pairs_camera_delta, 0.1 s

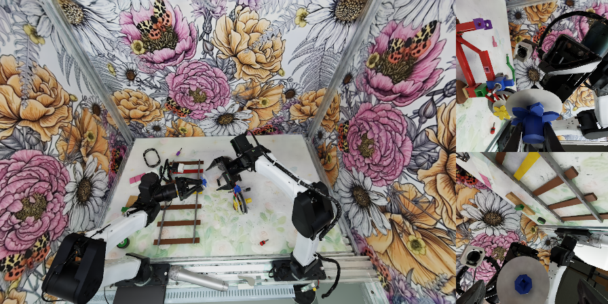R -59 111 768, -81 47 35, 47 88 -8, 87. L -116 129 750, 93 -21 29, 14 -53 -84, 20. Camera 885, 0 -63 -77

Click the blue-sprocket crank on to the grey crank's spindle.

R: position x=+49 y=-29 z=-25 rotation rx=+2.1 ry=-1.3 rz=+0.2 grip=-24 | L: position x=+4 y=+6 z=+5 rotation rx=+0.5 ry=+1.0 rz=+1.1 grip=-20
